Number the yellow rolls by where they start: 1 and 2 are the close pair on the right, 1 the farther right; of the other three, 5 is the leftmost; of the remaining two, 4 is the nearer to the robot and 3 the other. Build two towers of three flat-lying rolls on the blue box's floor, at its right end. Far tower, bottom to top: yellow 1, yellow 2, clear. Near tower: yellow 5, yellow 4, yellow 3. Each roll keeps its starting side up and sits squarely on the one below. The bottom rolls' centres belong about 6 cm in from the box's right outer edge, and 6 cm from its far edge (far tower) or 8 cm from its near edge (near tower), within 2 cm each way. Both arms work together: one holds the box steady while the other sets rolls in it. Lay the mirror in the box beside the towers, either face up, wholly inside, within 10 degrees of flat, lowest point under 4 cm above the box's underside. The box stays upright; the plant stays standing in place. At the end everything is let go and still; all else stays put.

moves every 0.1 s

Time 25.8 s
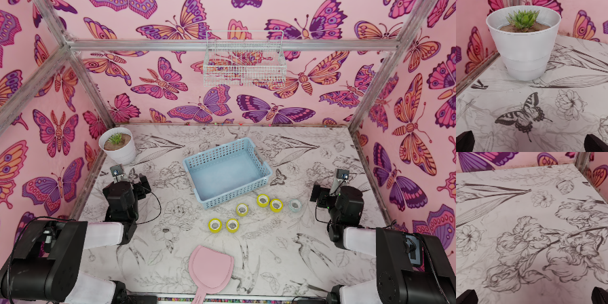C552 R592686356518544588598498480092 L410681361464534587593502537092

R492501498497495499473 L513498500496500498460
R485502496495490498473 L527495499491499496460
R478501494493486497486 L537491500488499494472
R475498494493483497500 L539486500488497493492
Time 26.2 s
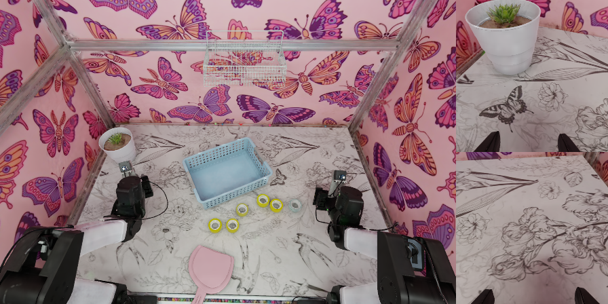C552 R589687354513549586599496487066 L419678363468540586594501534048

R471497495493481497500 L536494495484495492500
R470498496493480497500 L536502490480494492500
R470497497493480496500 L535503487479494493500
R470495497493480496500 L535502486479493493500
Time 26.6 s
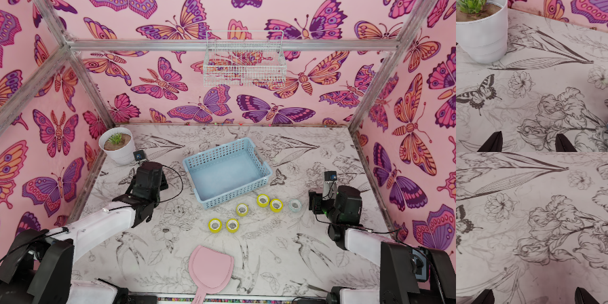C552 R582689351500557582600494504066 L434673363472554580594498534046

R470495497493480496500 L534505486478493494500
R470494496493480497500 L534508485477493495500
R470496495493480497500 L534507484477494495500
R470496494493480497500 L534504483478494495500
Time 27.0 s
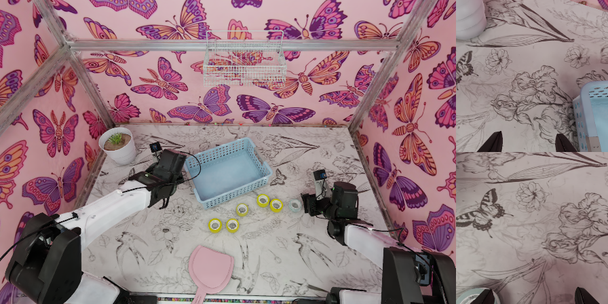C552 R574690350488564576597492522066 L448672363475569568593498537046

R470495494493480497500 L535502484478495495500
R471494494493480497500 L536502483478495494500
R471494494493480497500 L537502483478496494500
R471495493493480498500 L537503481478496494500
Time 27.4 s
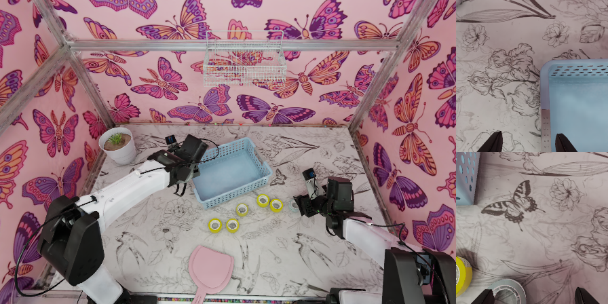C552 R567689348478570568592492539066 L462669363479580556592497539046

R467498491491478497500 L522505482482496497500
R463501488489475497500 L508507482487497500500
R471501490491481498500 L496508483490497502500
R474502489491481498500 L495505488493498502500
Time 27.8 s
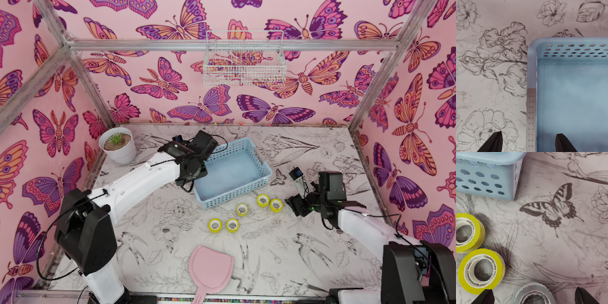C552 R559689347468576556582493556066 L467670360480586547591499541046

R476502489491483498500 L497503492495498501500
R474500491491482498500 L498502495497499501500
R479498493494486500500 L499501497
R483498492494488500500 L499501498
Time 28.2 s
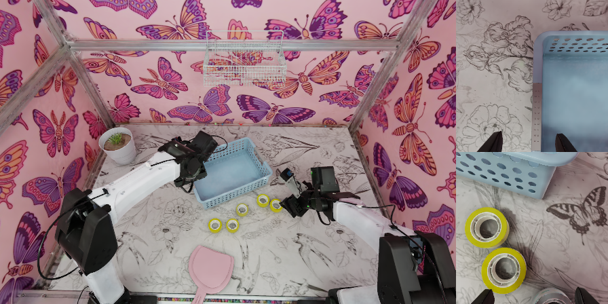C552 R553690345463581546574496567066 L466670358479587544591501542046

R485499492495489500500
R483498494495489500500
R483497495496489501500
R484496495496490501500
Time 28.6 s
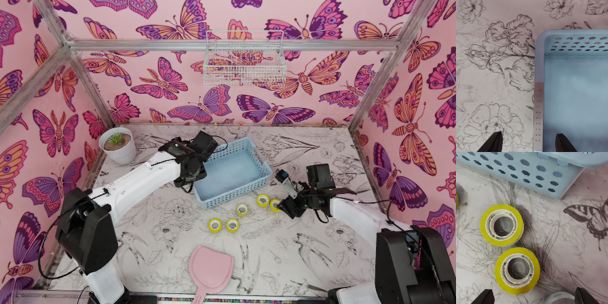C552 R550691344461583539568498573066 L466671358479587543591501542046

R485496495496490501500
R485496495496491501500
R488496496497493501500
R491497497497495501500
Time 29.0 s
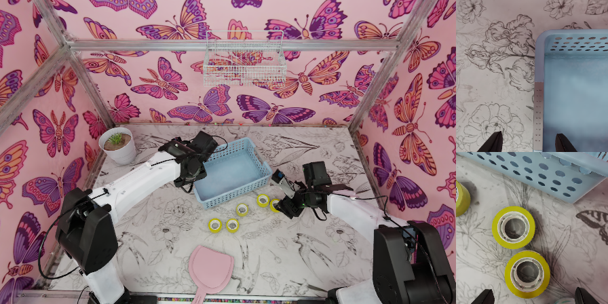C552 R548691343460585535564499577066 L466671358479587543591501542046

R493497498498496502500
R493496499498496502500
R493495500499497502500
R493495500499497502500
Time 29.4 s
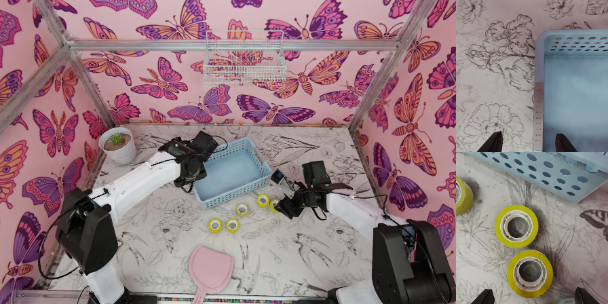C552 R548691343459585533563500577066 L466671358479587543591501542046

R494495500500497502500
R496498499
R498500499
hold
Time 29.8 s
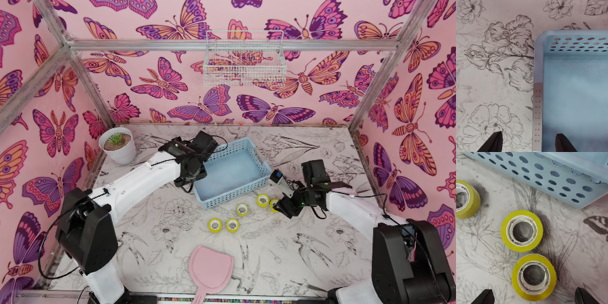C552 R546690343457584532561501579066 L466670358479587544591501542046

hold
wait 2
R498514502500499500500 L500505501495499498494
R497529503500498500500 L501510503491499496494
R496540503500497500500 L501513504488499494500
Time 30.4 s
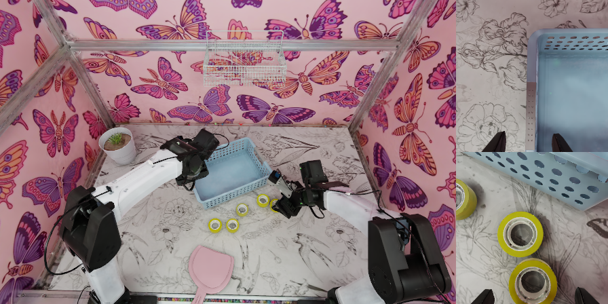C552 R545694344457585531560502580066 L468671360481589542591500541040

R498533500 L498513500488499496500
R499519500 L496518499484499494500
R499505502504499501500 L498521499480499492500
R499502501503499501500 L498520499482500493500
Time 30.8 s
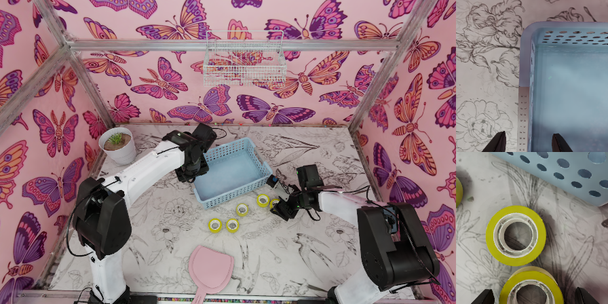C552 R545700344456585530559502581066 L468675362485594532590499543040

R500504497 L497521495486500495500
R501505495 L498519490489501497500
R501505495 L498516491492501498500
R501505495 L497518492493501499500
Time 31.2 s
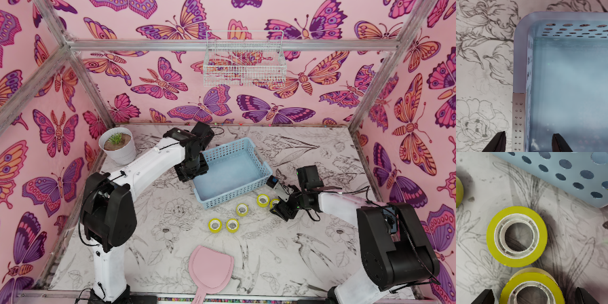C552 R545701344456584531558501581066 L469679363490597523590499544040

R501502497 L496519493494501500500
L495519493494500500500
L495519495494500500500
L495519496495500500500
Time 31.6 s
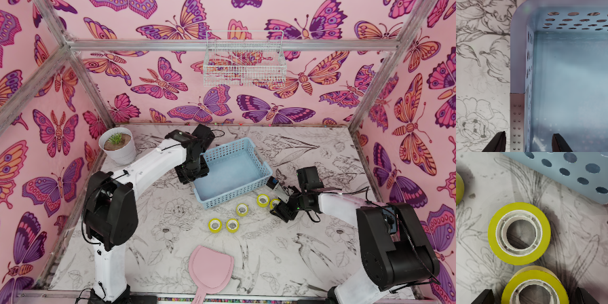C552 R545701344456584530558502581066 L469682362491597521590500543040

L494516496495500500500
L494513495495500500500
L494510495496500500500
L494509495496500500500
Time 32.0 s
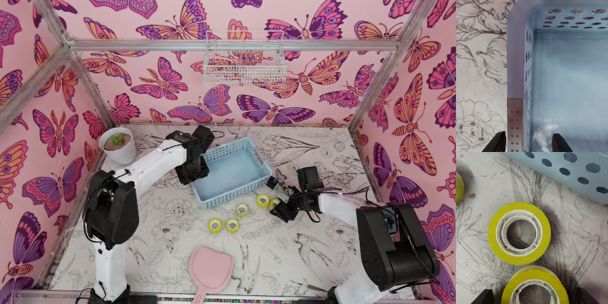C552 R545701344456584530558502581066 L469684362491598520590500543040

L494509495496500501500
L494509494496500501500
L494508495496499501500
L496506496
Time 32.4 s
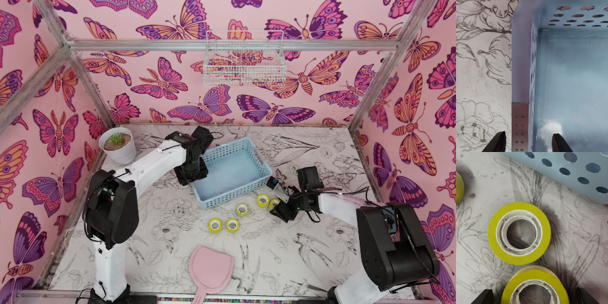C552 R545701344456584530558502581066 L468685362491598518590500543040

L498503498
L499501498
L500500498
L499500498
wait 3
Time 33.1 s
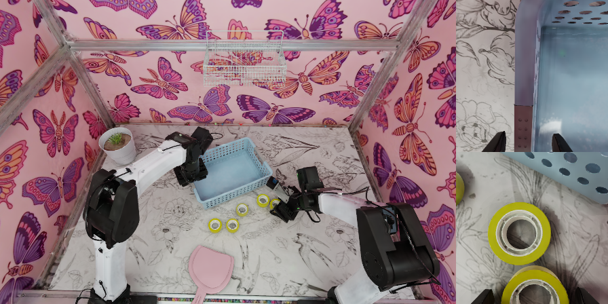C552 R545701344456584530558501581066 L468686361491598517590501543040

hold
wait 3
R500501500500500499464 L500499500501500500460
R500501500500500499464 L500499500501500500460
R500501500500500500480 L501498501501500500482
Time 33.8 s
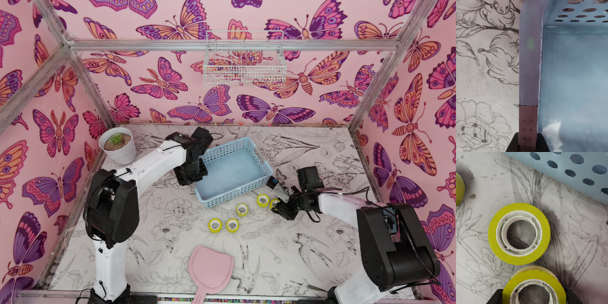C552 R545701344456584530558501581047 L468686361491598517590501543012

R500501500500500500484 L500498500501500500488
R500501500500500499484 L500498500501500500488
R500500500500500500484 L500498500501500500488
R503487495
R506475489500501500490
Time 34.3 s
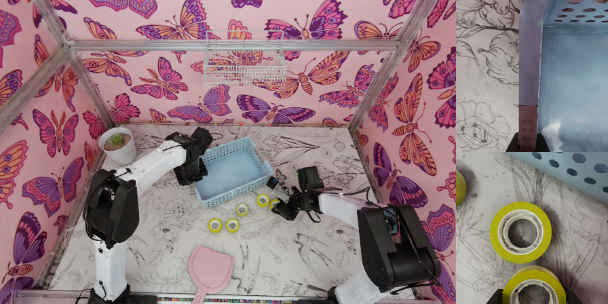C552 R545700343456584530558501581047 L468686361491598517590501543012

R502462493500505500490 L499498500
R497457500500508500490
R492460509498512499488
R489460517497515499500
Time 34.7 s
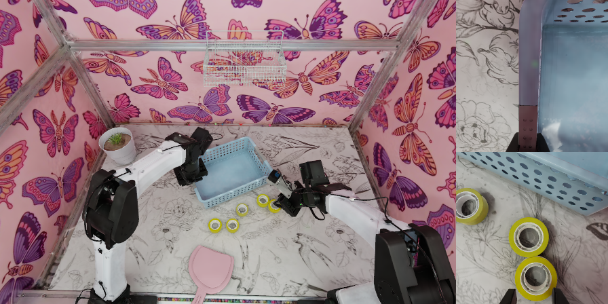C552 R543687343457583534562500578030 L468686361491598517590501543012

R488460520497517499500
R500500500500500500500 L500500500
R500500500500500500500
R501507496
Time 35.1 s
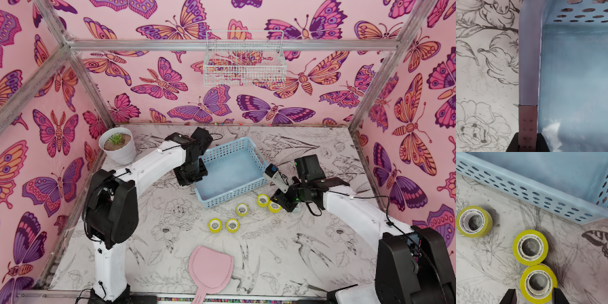C552 R541683344458584535565501576030 L468686361491598517590501543012

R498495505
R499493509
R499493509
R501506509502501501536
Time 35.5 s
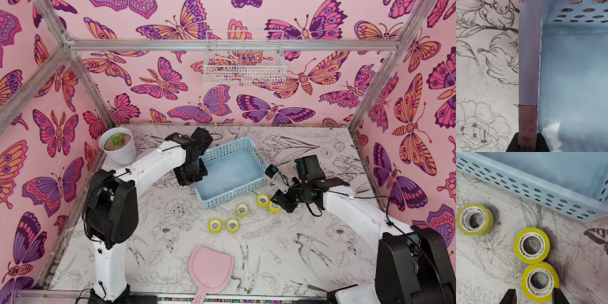C552 R541684343458584534565502576038 L468686361491598517590501543012

R503517510502501500536
R503519509502501500519
R503527505
R504526504
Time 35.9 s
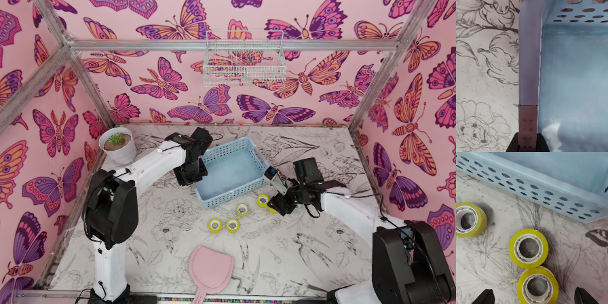C552 R541688344458584535565501576065 L468686361491598517590500543012

R504525506
R503523506
R503519506
R502516505
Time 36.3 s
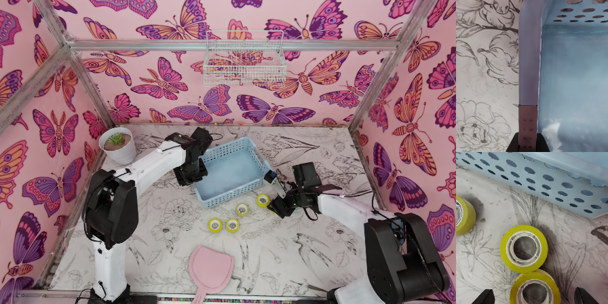C552 R542694345458584535565501576065 L468686361491598517590500543012

R502514504
R502515503
R502516502
R503516501
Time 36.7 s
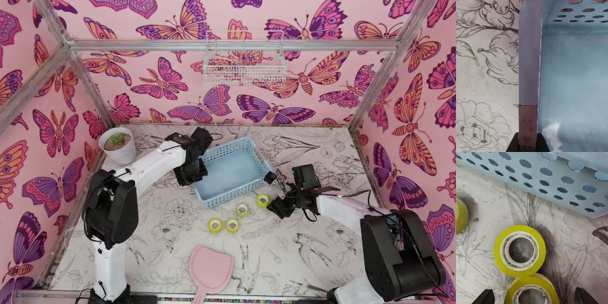C552 R542696345458584536565500576065 L468686361491598517590500543012

R502512501
R502509501
R502507501
R502507500
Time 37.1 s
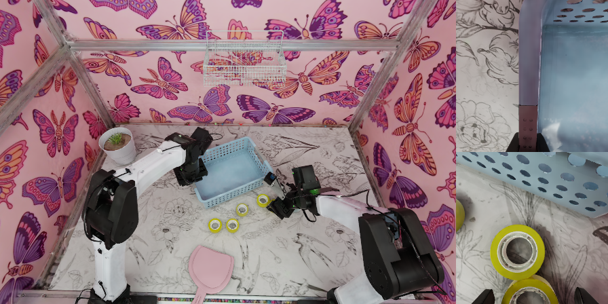C552 R542697346458583536565499576065 L468686361491598517590500543012

R502508500
R502508499
R502507499
R501504499
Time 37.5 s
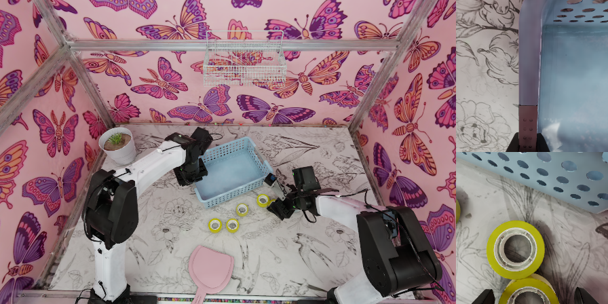C552 R543699345459584536565500576065 L468686361491598517590500543012

hold
hold
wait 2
R501502498
R502504495499500499500
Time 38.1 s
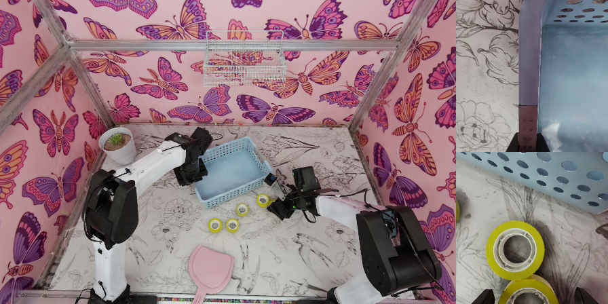C552 R543699345458584536565500576065 L468686361491598517590500543012

R503505493498499499500
R503505492
R503503495
R502503495
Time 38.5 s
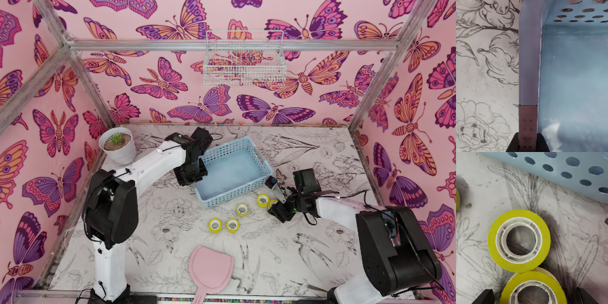C552 R543701343459584534565501576065 L468686361491598517590500543012

R500500498
hold
hold
hold
R500499499500500500464
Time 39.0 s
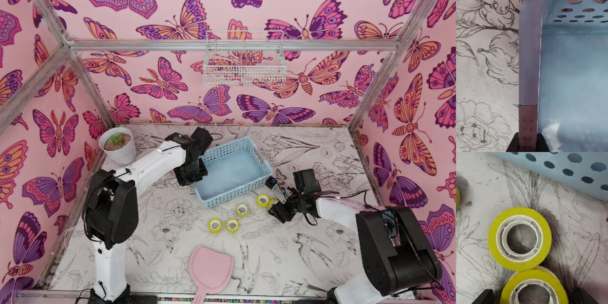C552 R544701343459584534565501576057 L468686361491598517590500543012

R500499499499500500464
R500499499499500500481
R500499499500500500484
R500499499500500500484
R500499499500500500484
R505486498
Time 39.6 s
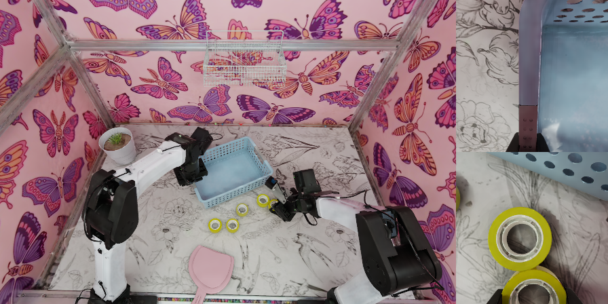C552 R544701343459585534565501576046 L468686361491598517590500543012

R509474496500501500490
R506461501500504500490
R499451509501507500490
R487443518501512500490
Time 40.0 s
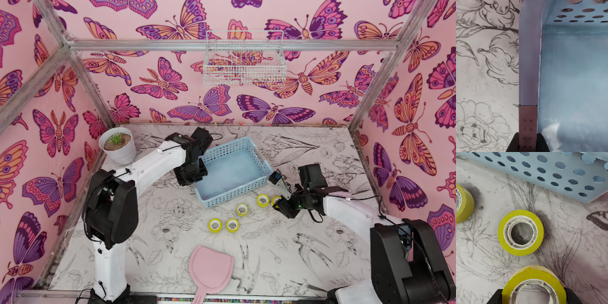C552 R545691343459584535567501574046 L468686361491598517590500543012

R481441521500518499490
R478449521499520499490
R481457523499522498490
R484470527498524498490
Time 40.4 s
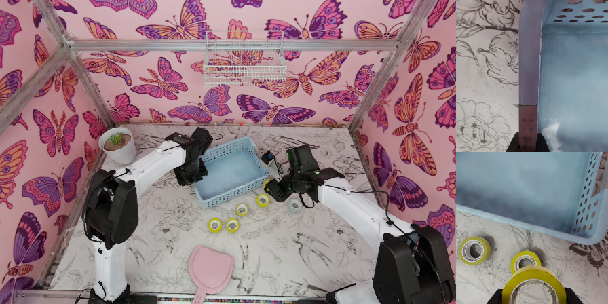C552 R536674350464583542576501565046 L468686361491598517590500543012

R483480531498526498490
R481492536498526498490
R481497538498527498490
R481498542500527498490
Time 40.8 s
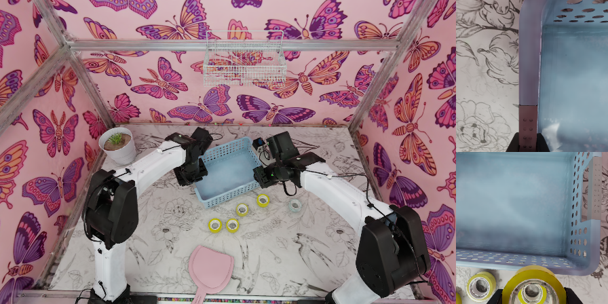C552 R528672360473586545588502548046 L468686361491598517590500543012

R481498544502528498490
R481500544503529498490
R482502544503530498490
R485504542503530498490
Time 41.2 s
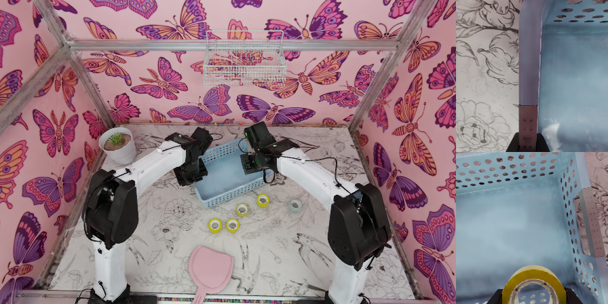C552 R520673372485586549596501527046 L468686361491598517590500543012

R489505537503528498490
R493505530502524498490
R499502520502518498490
R499501517503515498490
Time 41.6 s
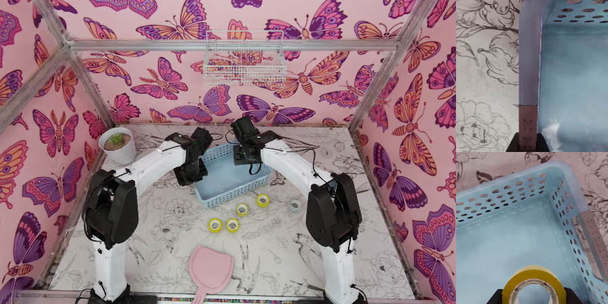C552 R517675381495586550600501508046 L468686361491598517590500543012

R499501515503514498490
R496501517503513498490
R495502516503511497490
R497503513503510497490
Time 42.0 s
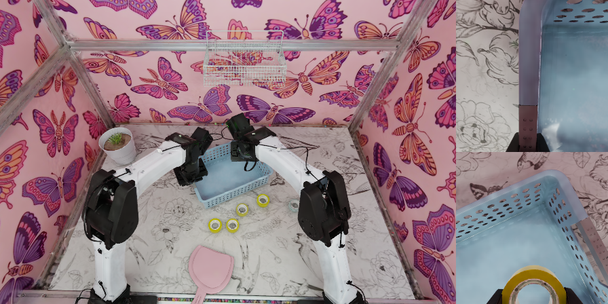C552 R515676384499586550600501499046 L468686361491598517590500543012

R498502512503509497490
R498502512503509497490
R497501513503509497490
R498501511503508497490
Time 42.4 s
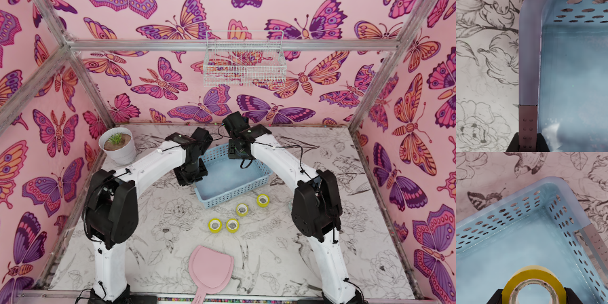C552 R514676386502586550600501494046 L468686361491598517590500543012

R500501507503506497490
R502501505503505497490
R502500505503504497490
R501500505503503497490
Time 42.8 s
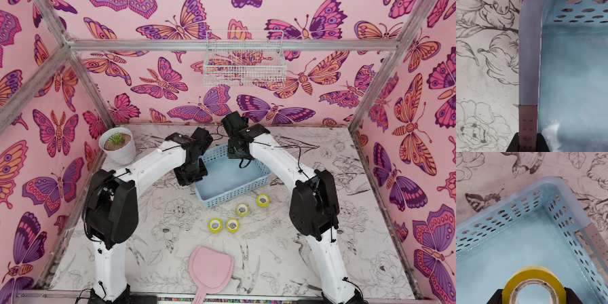C552 R514677387503587550600501492046 L468686361491598517590500543012

R501500506503503497490
R501500505503503497490
R500500504502502498490
R501500502
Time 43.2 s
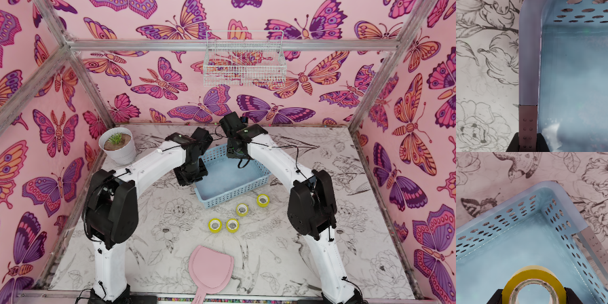C552 R514677388507585552599498489046 L468686361491598517590500543012

R500499502
hold
hold
hold
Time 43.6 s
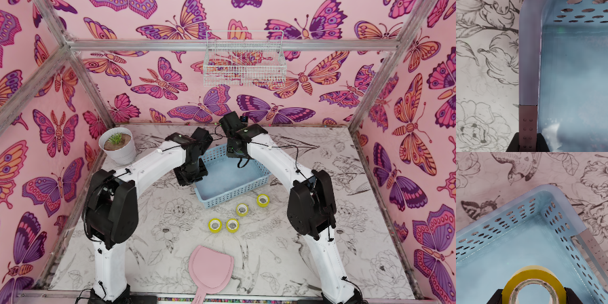C552 R514677388507585552599498489046 L468686361491598517590500543012

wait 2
R499511505501500501490
R498521511502500502490
R498531516503499503490
R498540518503499502490
R499542516
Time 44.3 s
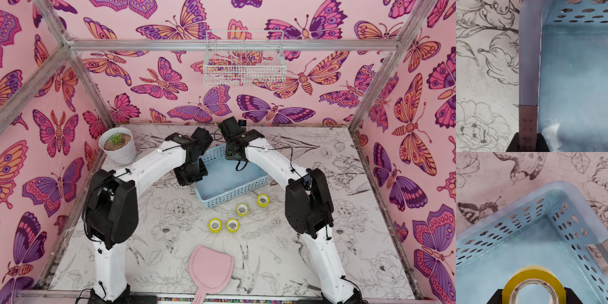C552 R513685391506584554599499489046 L468686361491598517590500543012

R501536516
R502528514
R502519512
R502517507500499501490
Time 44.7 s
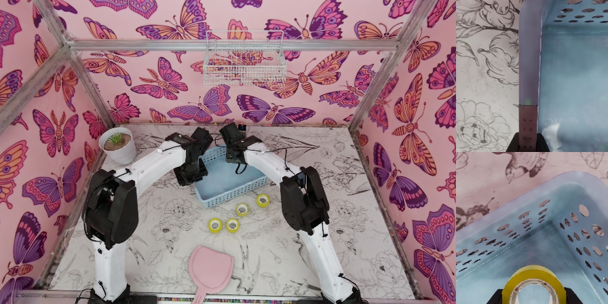C552 R513692395506583555599500489046 L468686361491598517590500543012

R504517503
R505518501497499500490
R506518500497498500490
R506518500497498500490
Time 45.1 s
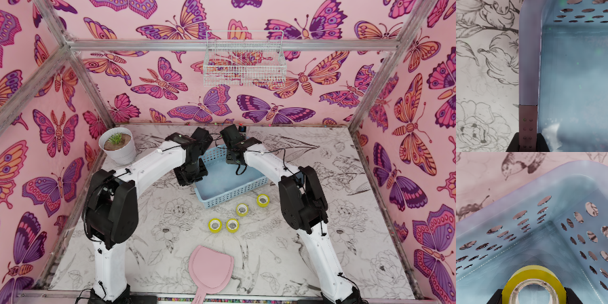C552 R514696395507583555599500488046 L468686361491598517590500543012

R505517500497498500490
R505517500497498500490
R504516499497499500490
R504513499
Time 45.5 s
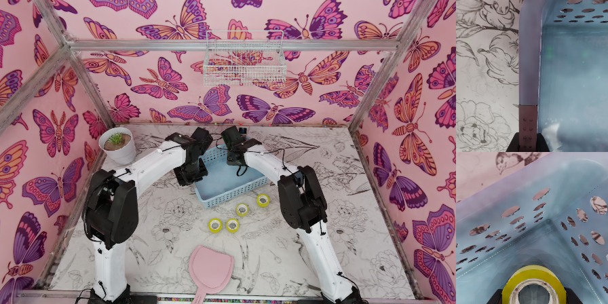C552 R514698395507584554599499489046 L468686361491598517590500543012

R503509499
R503507499
R503507499
R503507499
R503506499
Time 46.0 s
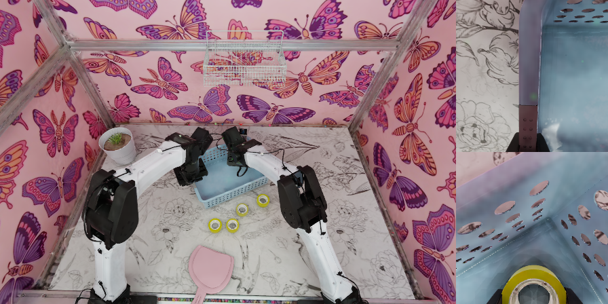C552 R515700395507585553599499489046 L468686361491598517590500543012

R502504499
hold
hold
hold
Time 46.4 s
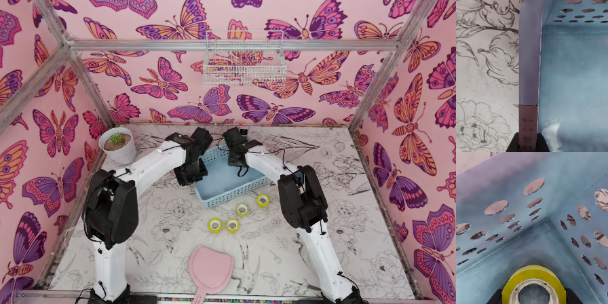C552 R515700395506585553599500489046 L468686361491598517590500543012

hold
hold
R500501499499499499520
R500501499499499499520
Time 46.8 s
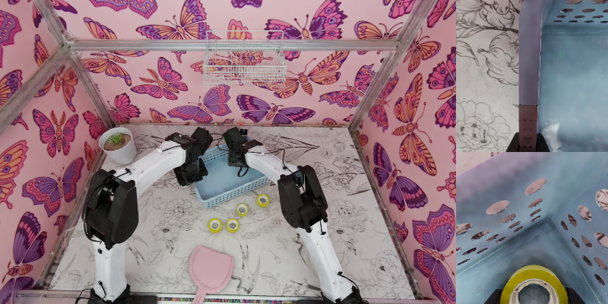C552 R515700395506585553599499490057 L468686361491598517590500543012

R501501499499500499516
hold
hold
hold
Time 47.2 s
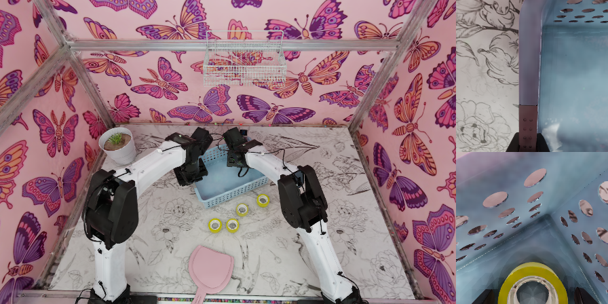C552 R515701395506585552600499490065 L468686361491598517590500543012

R499488503503500501500
R498476505505500503500
R497466503506500504500
R496456502508500504500
R499450494508500504500
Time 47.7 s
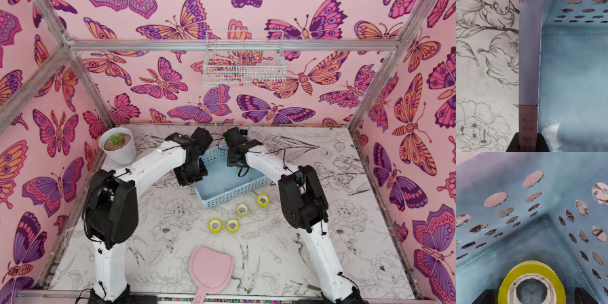C552 R515699394506585552600499490065 L468686361491598517590500543012

R502447486507500504500
R507448477506501504500
R509451472506501503500
R509455468505500503500
